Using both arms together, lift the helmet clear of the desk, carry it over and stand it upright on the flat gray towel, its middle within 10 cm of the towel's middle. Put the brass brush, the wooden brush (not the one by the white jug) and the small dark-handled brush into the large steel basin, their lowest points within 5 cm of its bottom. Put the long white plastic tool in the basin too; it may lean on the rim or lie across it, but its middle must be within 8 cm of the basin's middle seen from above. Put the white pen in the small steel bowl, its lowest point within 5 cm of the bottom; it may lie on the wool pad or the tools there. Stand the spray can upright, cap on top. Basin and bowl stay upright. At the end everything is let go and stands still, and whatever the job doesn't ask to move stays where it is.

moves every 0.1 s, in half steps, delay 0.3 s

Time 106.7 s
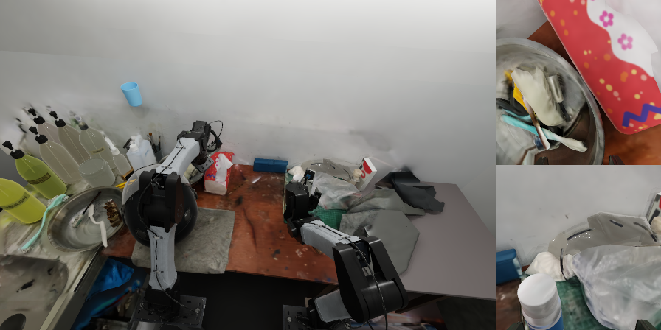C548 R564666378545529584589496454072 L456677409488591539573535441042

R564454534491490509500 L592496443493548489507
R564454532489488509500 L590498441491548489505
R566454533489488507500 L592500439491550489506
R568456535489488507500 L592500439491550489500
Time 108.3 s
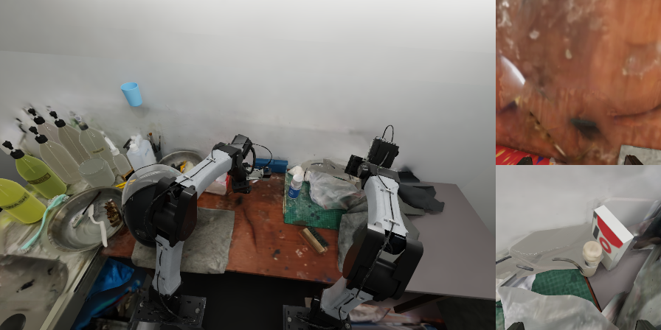C548 R611648386534562571590500456072 L507677384531593520502521402062

R506512513 L587528436487548490500
R505506507 L587528436487548490500
R503498504 L586526438487548490500
R504494502 L584526438487548490500
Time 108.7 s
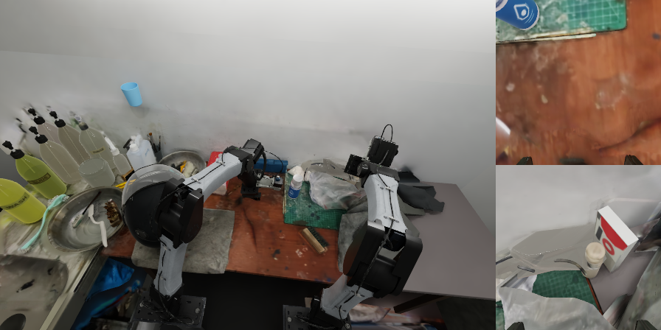C548 R611650388533563570591500458072 L521678375539592509478519404062

L584526438487548490500
L583526436485548490500
L583524436485548488500
L583524436487548488500
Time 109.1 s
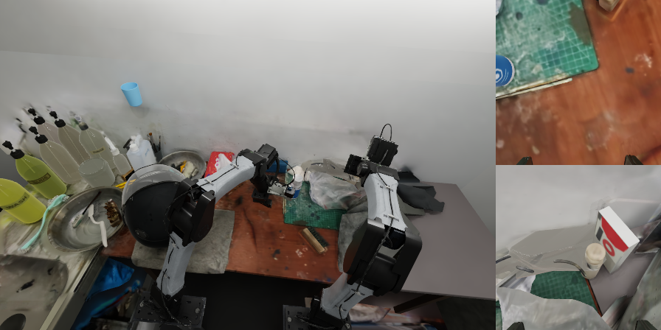C548 R611649388533563571591499459072 L533680368542591498458517411062

L583524434487548488500
L583524432487546490500
L583526434487540490500
L583528436487534492500
